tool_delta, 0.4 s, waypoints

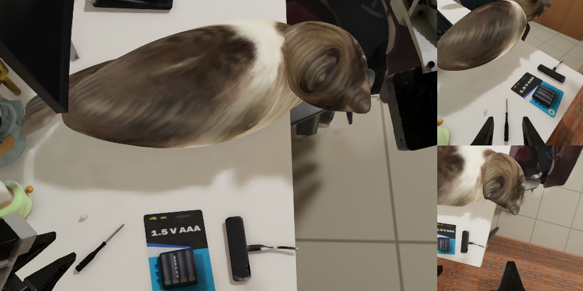R 188 463 233, -9 92 37, 97 0 23, 0. L -188 608 120, 62 45 64, 73 -3 -68, 33. Camera 727, 0 92 38, 100 0 0

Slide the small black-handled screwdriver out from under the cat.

R500500500 L504497498501500502501
